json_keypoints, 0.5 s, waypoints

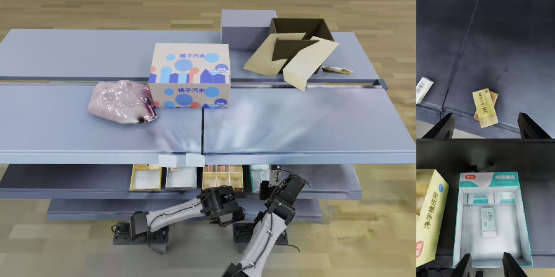R 179 -270 91, 70 0 -71, 0 -100 0, 35. L 196 -77 -291, 60 14 -79, 23 -97 1, 70. Camera -169 -17 971, 54 -1 -84, 0 -100 1
{"right": {"points": [95.1, -270.3, 176.2, 179.3, -243.0, 90.7, 179.1, -297.6, 90.6]}, "left": {"points": [124.5, -93.7, -196.6, 206.7, -120.8, -290.9, 185.7, -33.7, -291.7]}}

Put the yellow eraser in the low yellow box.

{"right": {"points": [94.9, -270.6, 176.0, 179.1, -243.0, 90.6, 179.0, -297.4, 90.3]}, "left": {"points": [127.3, -97.1, -226.9, 213.0, -118.1, -319.7, 186.7, -32.6, -320.3]}}
